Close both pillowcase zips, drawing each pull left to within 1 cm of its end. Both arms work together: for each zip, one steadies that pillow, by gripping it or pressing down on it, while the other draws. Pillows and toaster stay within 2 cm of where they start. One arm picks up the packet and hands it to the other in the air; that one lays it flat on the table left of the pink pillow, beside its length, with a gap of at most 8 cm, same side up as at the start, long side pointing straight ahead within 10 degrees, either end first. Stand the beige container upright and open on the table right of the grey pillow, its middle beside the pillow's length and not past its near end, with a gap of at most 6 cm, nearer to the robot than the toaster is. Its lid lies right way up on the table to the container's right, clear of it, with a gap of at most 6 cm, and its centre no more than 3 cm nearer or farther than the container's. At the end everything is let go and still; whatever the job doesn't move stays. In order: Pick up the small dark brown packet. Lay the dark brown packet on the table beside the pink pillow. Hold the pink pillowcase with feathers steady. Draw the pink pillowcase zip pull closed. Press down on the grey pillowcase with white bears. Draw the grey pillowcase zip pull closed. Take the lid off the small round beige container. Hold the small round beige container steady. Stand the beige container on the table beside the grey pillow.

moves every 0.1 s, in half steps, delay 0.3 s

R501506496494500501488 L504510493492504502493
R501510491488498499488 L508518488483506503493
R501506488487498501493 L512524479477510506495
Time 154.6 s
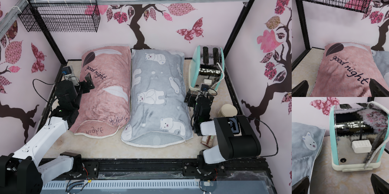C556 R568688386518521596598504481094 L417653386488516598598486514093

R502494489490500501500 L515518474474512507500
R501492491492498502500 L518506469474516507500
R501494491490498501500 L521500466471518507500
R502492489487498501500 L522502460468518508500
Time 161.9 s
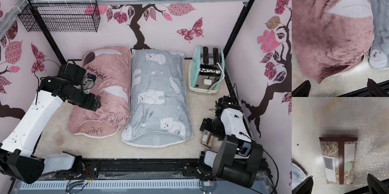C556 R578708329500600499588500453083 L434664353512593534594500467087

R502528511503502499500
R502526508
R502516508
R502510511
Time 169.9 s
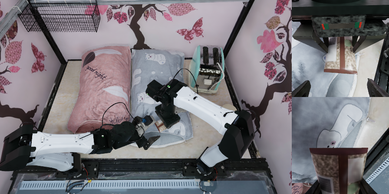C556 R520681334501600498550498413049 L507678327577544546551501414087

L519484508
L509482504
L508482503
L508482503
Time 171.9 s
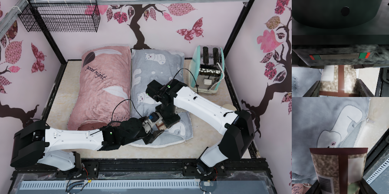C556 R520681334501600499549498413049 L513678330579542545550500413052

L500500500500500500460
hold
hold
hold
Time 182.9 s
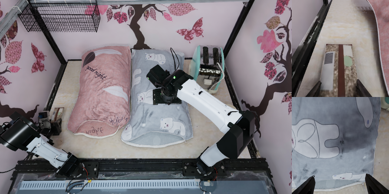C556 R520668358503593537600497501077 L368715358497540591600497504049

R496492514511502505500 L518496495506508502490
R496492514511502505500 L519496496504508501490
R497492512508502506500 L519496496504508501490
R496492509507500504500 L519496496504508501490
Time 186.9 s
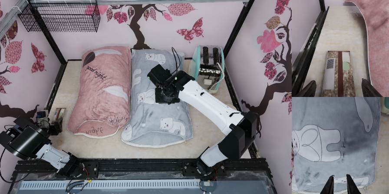C556 R520667360501591541600499500020 L370706356499538592600499501070

L531480480485500487500
L536482479482500488500
L538486480478500490500
L541488479475500490500
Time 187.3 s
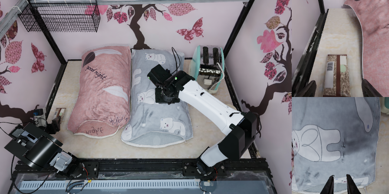C556 R520667360501591541600499500020 L372699354500540592600499500070

L543490479472500491500
L546490475472498491500
L547490474470498492500
L551488471467498492500
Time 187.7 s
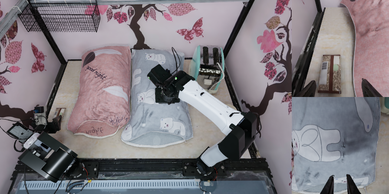C556 R520667360501591541600499500020 L376694353502545589600499499070

L551486471466498494500
L554484466463496494500
L557484461461492493500
R481496511505492503500 L564484459458490494500
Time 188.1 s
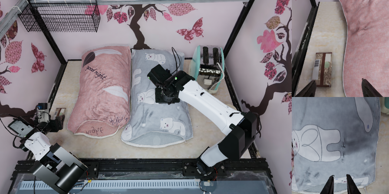C556 R520667360501591541600499500020 L383689351504554584600499497070

R464490521511484505500 L568482456457486495500
R424482538522466510500 L571486459461486498500
R391476552529452515500 L567490461464484500500
R362474559535438516500 L563500463468482500500
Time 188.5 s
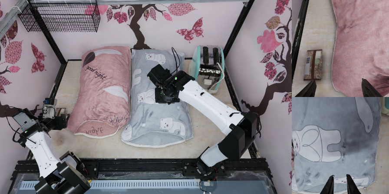C556 R519667361500591542600500502020 L394683349505565576600500493070

R348478562537432517500 L557502469474478502500
R338476562537426520500 L555508472477478502500
R334472560539424521500 L553504475482476502500
R328472563539426521500 L552502480483476503500
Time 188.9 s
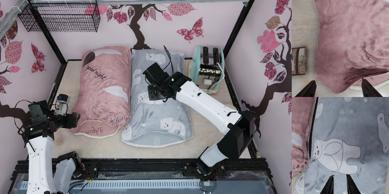C556 R507664367486584552597503522020 L409679346509574567599501486070

R322470564539428521500 L554500484485476504500
R315474571538440523500 L563502485483476503500
R314478573534450525500 L573504484483478503500
R317492572528464526500 L600508488486480500500
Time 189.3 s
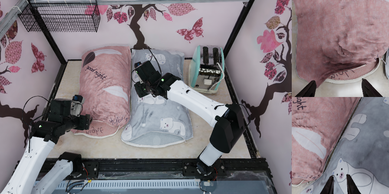C556 R488664377463574556585502553020 L425680343512580559598499481070

R319502571522472524500 L623512493487482498500
R331508565519478522500 L618540497494484498500
R340510559517480521500 L603562504501482496500
R366508545514484519500 L567570504507482497500
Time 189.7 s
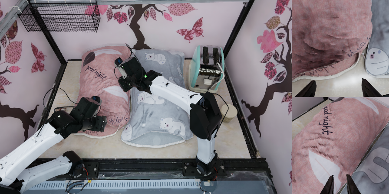C556 R464665389447563557573499569020 L444683339513587547597498477070

R386506537510484517500 L539574502507484500500
R412504523507486514500 L516558501507486504500
R429502515505488513500 L502542504507488504500
R451506501502490508500 L496520509508490506500
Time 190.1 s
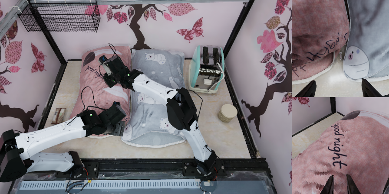C556 R443669400440555558568498573020 L461694336512590541597497477070

R461508493500490507500 L489510509508490506500
R469510489499490504500 L486506507508492506500
R470512487498490503500 L483504508507492507500
R470512487498490503500 L481504507506494509500
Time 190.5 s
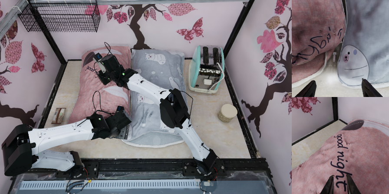C556 R436668404437550559567498574020 L465700335512591541598497479070

R472512488498490503500 L479504505506494509500
R472516488498490503500 L479504505506494509500
R472518488498492503500 L479504505506494509500
R472518488498492503500 L479504505506494509500
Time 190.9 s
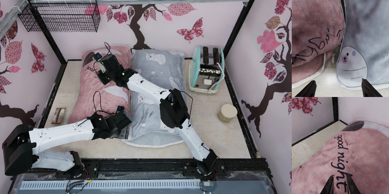C556 R436667404436550559567498574020 L465700336512590541598496479070

R472518488498492503500 L479504505506494509500
R472518488498492503500 L482506505504494508500
R472518488498492503500 L484504502503496507500
R475514490498492503500 L490504501
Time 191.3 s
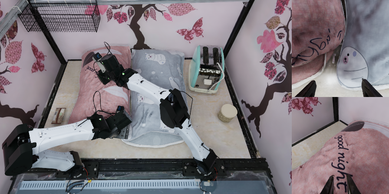C556 R436667404436549559567498574020 L465700336511590542598497480070

R482506495498494503500 L492504497
R490494501 L492504497
R496486502 L493504496
R499488502 L492504497
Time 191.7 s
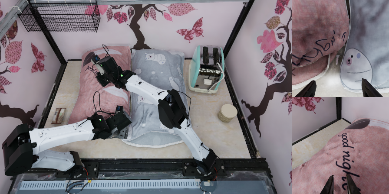C556 R433671403435551556565499576020 L463700337509589544598499481070

R501492503 L495504497
R501494503 L492504497
R501492503 L492504497
R501492503 L492504497
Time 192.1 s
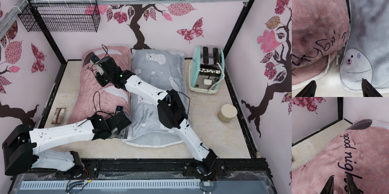C556 R432670402434550556564500577020 L463700337509589545598500482070

R501494503 L494504498
R501492503 L494504498
R501492503 L494502498
R501494503 L495502497
R501492503 L495502497
R501494503 L495504497
R501492503 L494504498499498502460
R501494503 L494502498499500502460
R501492503 L495502497499500502461
R501494503 L497502498499500502480
R501494503 L497502498499500502492
R501492503 L497502498
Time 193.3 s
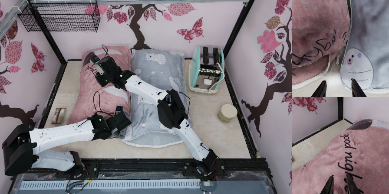C556 R432670402434550556564500577020 L463701337508589545598500482032

R501492503 L497502498
R501492503 L497502498
R501492503 L497500498
R501492503 L497502498
R501494503 L503508507501500498500
R501494503 L510516517502502497500
R498510506498500499500 L512528525
R494524508497500498500 L513536531
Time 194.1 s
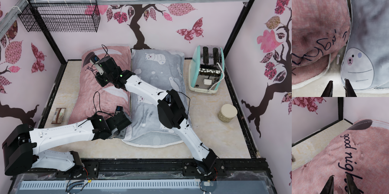C556 R432670402433550556564500577020 L463701337508589544598500482019

R487536515 L513536531
R483548518497500498500 L515534527502502494500
R492550512 L518528524502504494500
R502546504 L519526522500504493500
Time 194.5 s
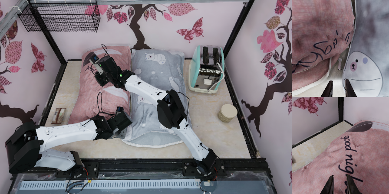C556 R431670403433549556564500577020 L462706339507589545598502483019

R512538496 L515524517499504494500
R517536492497502498500 L510524514498502496500
R518530491496502495500 L509514508
R517528492494502491500 L508508506
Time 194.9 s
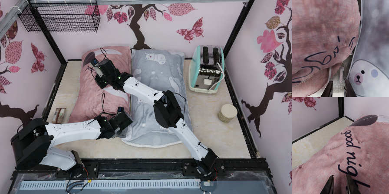C556 R429677405433550555564500577020 L462711342506589545599502483019

R517530492492502490500 L509502504499504494500
R518530491492502490500 L511502502499504494500
R518528491492502490500 L511500502
R518528491492502490500 L511500502
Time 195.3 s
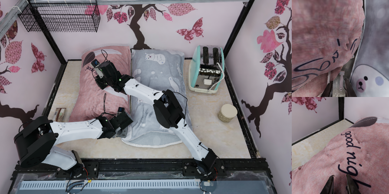C556 R429678405432547556564500577020 L462713343505589545599502483019

R517528492492502490500 L511500502
R518528491491502489500 L511500502
R518528491491502489500 L511500502
R518528491492502490500 L511500502
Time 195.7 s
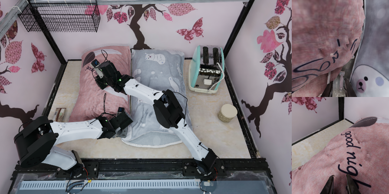C556 R429678405432547556564500577020 L462714343505589545599502483019

R518528491492502490500 L511500502
R518528491492502490500 L509500501
R518528491491502489500 L506500502
R518528491491502489500 L504500501
R517528492491502489500
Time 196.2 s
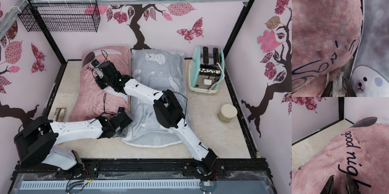C556 R429678405432547556564500577020 L463714343507589544598501482019

R517528492491502489500
R517528492491502489500
R512520493496500495500 L502500501500500500482
R505512496500500500500 L500500500500500500482
R505512496 L498500499501500503492
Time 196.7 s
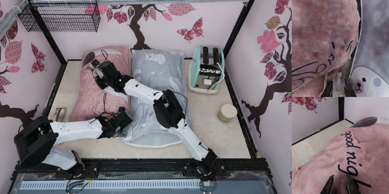C556 R429678405432547556564500577020 L463714343508589544598500482019

R503512495
R503514495 L492500497
R503514495 L486500493
R503514495 L469500482
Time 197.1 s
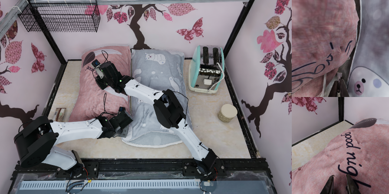C556 R429678405431545557564500577020 L464714343509589544598499481004

R503514495 L454498472499498504497
R503514495 L437496460498498506497
R505514496 L428494456497498508497
R505514496 L420498454497498508497
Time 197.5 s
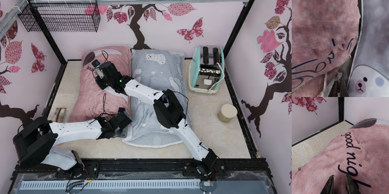C556 R429678405431545557564500577020 L463714342510589544598499481004

R505514496 L416500453498500511497
R505514496 L410504459497500512497
R505514496 L406504464497500512498
R505514496 L406506471495502511498
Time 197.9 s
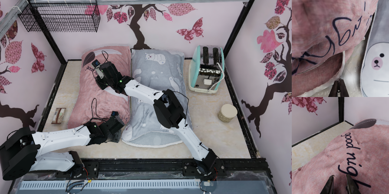C556 R429678405431544557564500577020 L455713336511589544598497480004

R505514496 L408506472495504511498
R505514496 L414506478495506511498
R504514498 L417506480494508508498
R502512497 L421504488496510507498
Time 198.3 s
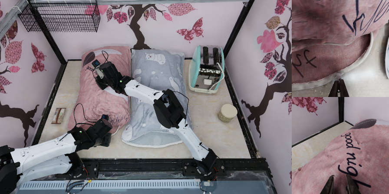C556 R429678405431544557564500577020 L443713331512589544598497480004

R502512497 L425502493498512506498
R502510497 L432500500501512506498
R502510497 L437498504502512504498
R502510497 L438496506504512505498
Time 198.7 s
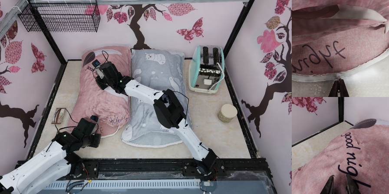C556 R429678405431544557564500577020 L430713331512589543598497480004

R502510497 L436494510507512504498
R499508497 L432494512507512504498
R498504499 L429492515507510507498
R496496502 L428490514507508507498
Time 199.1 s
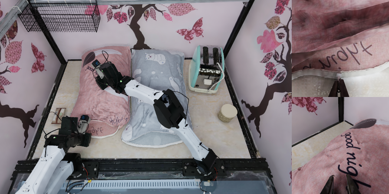C556 R429678405431544557564500577020 L419713331512589544598497480004

R497492505 L425488512506506509498
R494488508 L430488508503504509498
R488482514 L436488505503502509498
R484480516 L452488504502500508498
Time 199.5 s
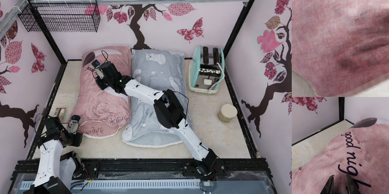C556 R429678404432547556563500577020 L408714332513589544598496481004

R481476518507500507500 L462488503502498508498
R482474519508500510500 L472488505500498507498
R482472519509500511500 L478488504500498507498
R481472518511500512500 L481488504500498507498
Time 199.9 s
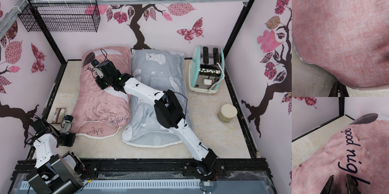C556 R430678403434552554563500577020 L400714332513589544598496481004

R482472519511500512500 L483490503500498507498
R482472519511500512500 L484490502500498507498
R482472519511500512500 L484490502500498507498
R482470519511500512500 L484490502500498507498
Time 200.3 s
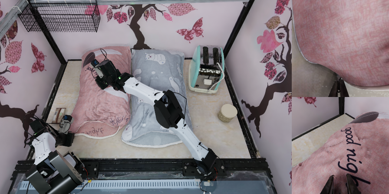C556 R430678403434553554563500577020 L399714332512589544598496481004

R482470519511500512500 L484490502500498507498
R482470519511500512500 L486490503500498507498
R481470518511500512500 L486490503500496507498
R481472521511500512500 L486492503498496506498
R483472518511500512500 L487492501498496506498
R484474516511500512500 L487492501498498506498
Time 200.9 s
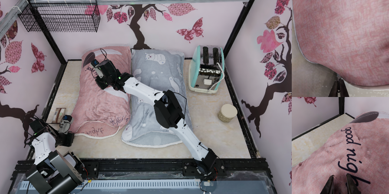C556 R430678403434553554563500577020 L399714332512589544598496481004

R486474514511500512500 L484490502500498507498
R486474514511500512500 L486492503498498506498
R486474514511500512500 L486492503498496506498
R487472515511500512500 L486490503500496507498
R486474514511500512500 L486490503500496507498
R486474514509500511500 L484490502500498507498
R486474514509500511500 L486492503498498506498
R486472514509500511500 L487492501498496506498
R486472514511500512500 L486490503500496507498
R486472514511500512500 L486490503500496507498
R486472514509500511500 L490494501498498506518
R487472515509500511500 L493496500498498506518
R486472514509500511500 L493496500498496506514
R486472514509500511500 L497496501
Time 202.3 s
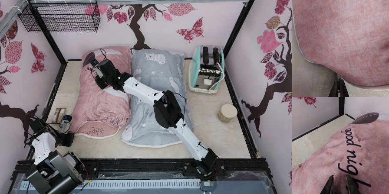C556 R430678404434553554563500577020 L399714332512589544598496481005

R489460512511500512500 L507484490497498498500
R494450508511500512500 L515476478494500494500
R504416501512500515500 L513452477496500492500
R513382492513502516500 L507430483499498494500
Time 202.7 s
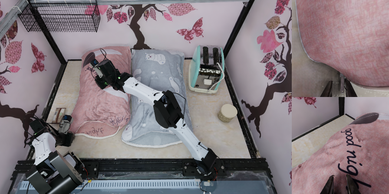C556 R429678404434553554563500577020 L397714332509590543598499481020

R547360474510506514500 L511418498503498495500
R577338460508510513500 L520416506504498493500
R611352447502516508500 L531420511504500491500
R629370444498520506500 L537422517504500491500
